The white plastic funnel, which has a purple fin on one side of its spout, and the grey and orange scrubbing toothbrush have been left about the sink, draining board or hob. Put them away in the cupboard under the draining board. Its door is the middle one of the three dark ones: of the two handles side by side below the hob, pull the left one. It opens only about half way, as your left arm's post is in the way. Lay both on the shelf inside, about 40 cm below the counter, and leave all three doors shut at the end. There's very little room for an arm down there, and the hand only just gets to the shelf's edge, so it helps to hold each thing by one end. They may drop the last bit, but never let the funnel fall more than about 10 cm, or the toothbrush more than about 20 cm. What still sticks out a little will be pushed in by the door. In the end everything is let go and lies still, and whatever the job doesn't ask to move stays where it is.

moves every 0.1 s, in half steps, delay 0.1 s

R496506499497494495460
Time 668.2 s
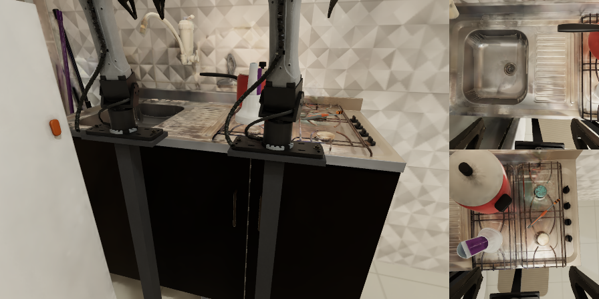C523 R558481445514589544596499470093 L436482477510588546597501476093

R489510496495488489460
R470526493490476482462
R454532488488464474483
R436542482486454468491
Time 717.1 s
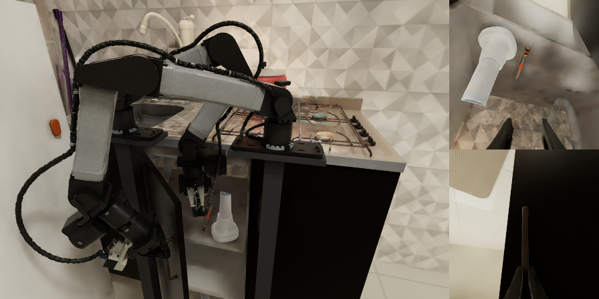C523 R461619365552584512479500598008 L475616424502592539402509485033

L487448411446488498500
L485444417450490497500
R498504500 L481444426455490500500
L480442431457492502500
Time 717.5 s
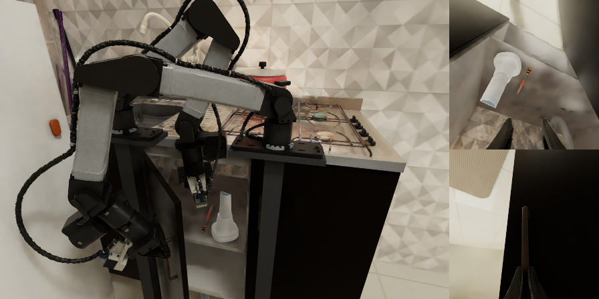C523 R461619365552584512479500598008 L477606414508598519403512479033

L477442438461490507500
L472440443463490511500
R500504500 L466438450467488516500
L459436456470486521500
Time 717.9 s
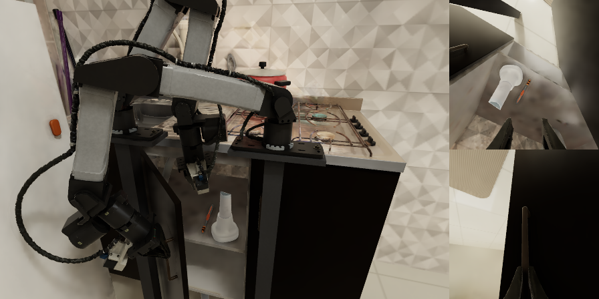C523 R461619365552584512479500598008 L479595408511599505404512473033

R498504500 L455432467475484526500
L453430476478480528500
L458428485482476529500
L459426491484472528500
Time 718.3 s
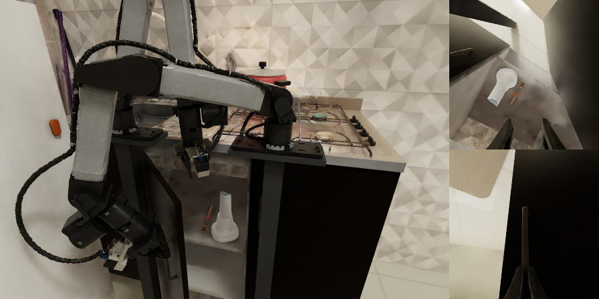C523 R461619365552584512479500598008 L477584405506600498406505465033

L456428496486466528500
R500504500 L453428501486462528500
R498504500 L450430507488456527500
R498506500 L451432511488452527500
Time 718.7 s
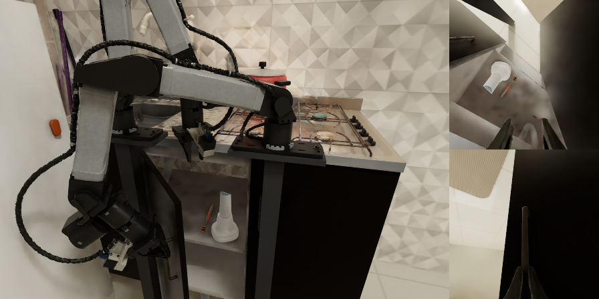C523 R461619365552584512479500598008 L475572408501600496414498450033

R501508504499496504500 L457434516489444523500
R501510506497492505500 L460434522490438521500
R511512514498484509500 L470434530492432518500
R512514518496480511500 L480434538493426514500
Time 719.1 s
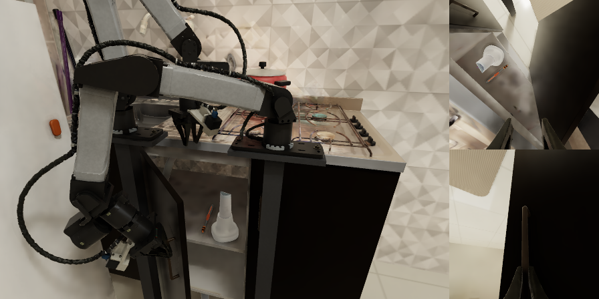C523 R463619366554583514475500597008 L472562414497600495433494426033

R518516526496474517500 L492434553496420509500
R518518533494470520500 L500432564497418505500
R522520540493466524500 L508430576500414500500
R521520546491462525500 L512430586503414495500
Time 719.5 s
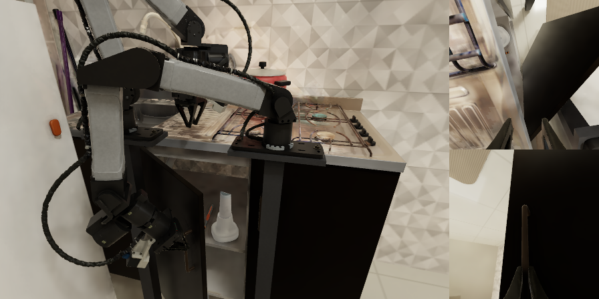C523 R474619374553582523460500592008 L474551426499600495469495405033

R521520557491458525500 L509430592506412490500
R516520562492454527500 L508430597507412488500
R512520569492452527500 L503428600509412484500
R508520576492448527500 L501426602512410481500
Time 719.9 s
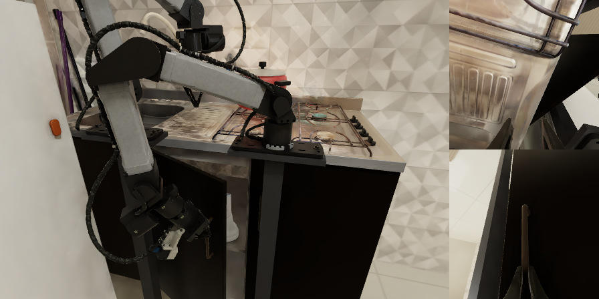C523 R487619386546582534441500581008 L475541443507600502515501401033

R503518582491450525500 L497424603511410479500
R500516586491450523500 L496422606513410476500
R499514584492458520500 L492420609514412474500
R502510586493464516500 L489422611514412472500
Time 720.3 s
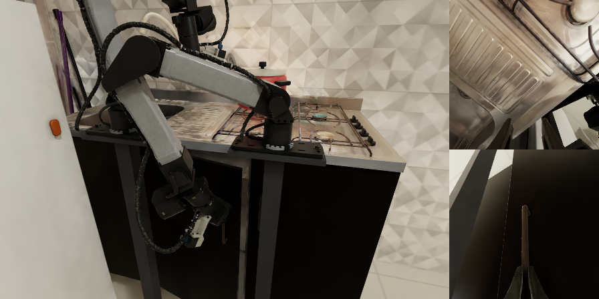C523 R498619400537583542425500566008 L474528460515598516558505418033

R504508577494478512500 L486432600511424475500
R506506570494490510500 L486440591509434477500
R507506556494500508500 L493458567509454484500
R508506543495504505500 L497468548506470488500
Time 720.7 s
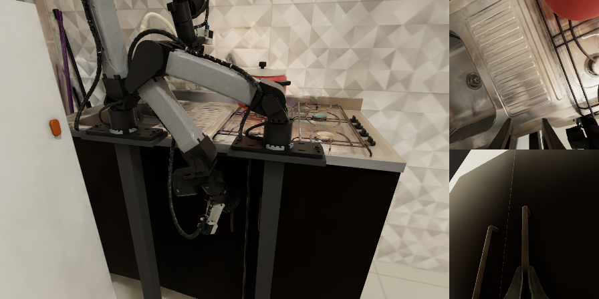C523 R503619412534584543422500562008 L471518475517594528583502444033

R502506526495506505500 L502482528504484493500
R501504514495506505500 L505488521503490493500
R499504502493506506526 L505494513501494496500
R498504500493506506525 L505494513
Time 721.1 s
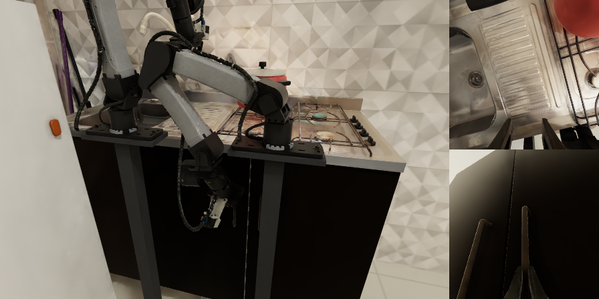C523 R505619415535584541423501563017 L470517477517594530586501449033

R501498496495508503516 L507494513
R498490492498510500500 L507494513
R494478481498512499500 L507496511
R491466471500514498500 L504496507
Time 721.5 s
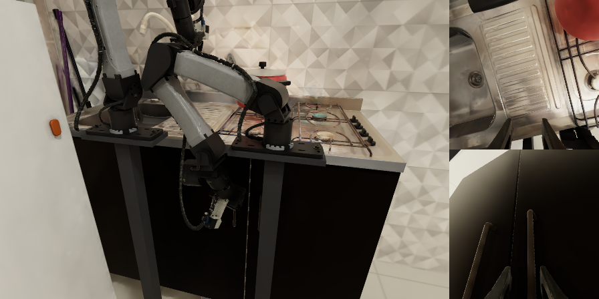C523 R507620414537585538424504565032 L471517478517594531587500450033

R472456469500510502500 L503498505
R464450467503508503500 L503498503
R462456476503506505500 L503498503
R465464483501504506500
